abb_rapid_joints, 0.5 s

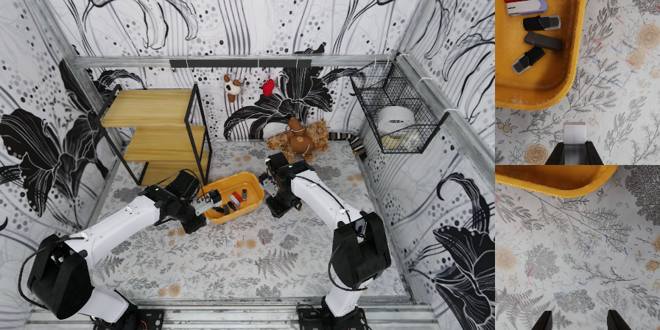R joints 24 99 82 -65 -2 -13, 311 -161 120, 11 10 -99, 60 -80 -1, 44. L joints -31 88 67 -49 11 24, 274 99 113, 18 -30 -93, -85 -53 0, 17. Camera -111 -72 883, 63 2 -78, 0 -100 -3
T_ROB_R: MoveAbsJ [23.7,99.0,81.8,-64.9,-2.0,-12.9], vmax, fine, tool0;
T_ROB_R: g_MoveTo 43.9;
T_ROB_L: MoveAbsJ [-30.7,88.2,66.5,-48.6,11.1,24.0], vmax, fine, tool0;
T_ROB_L: g_MoveTo 17.2;

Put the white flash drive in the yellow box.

T_ROB_R: MoveAbsJ [15.1,86.2,70.5,-64.4,-3.9,-21.9], vmax, fine, tool0;
T_ROB_R: g_MoveTo 44.4;
T_ROB_L: MoveAbsJ [-30.7,87.8,66.5,-48.7,11.2,24.0], vmax, fine, tool0;
T_ROB_L: g_MoveTo 3.6;
